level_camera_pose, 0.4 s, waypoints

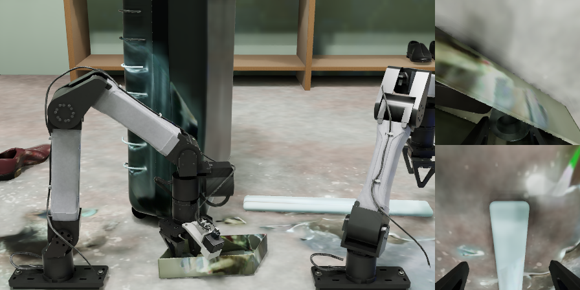R 532 557 1359, -1 100 -1, -9 -1 -100, 92. L -70 629 1070, -2 100 0, -77 -1 -64, 45. Camera 663, 0 33 94, 100 0 0
R633639590499600499491499400092 L483657517498600500423499436045

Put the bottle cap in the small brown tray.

R633639590499600500491500400092 L482657517498600500423498436035
